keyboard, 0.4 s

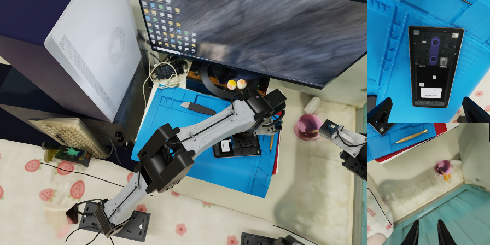R 415 591 162, 10 93 35, 59 -34 73, 26. L 175 743 245, 4 100 2, 11 2 -99, 93. Camera 807, 0 93 38, 100 0 0

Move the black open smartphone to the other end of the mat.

-
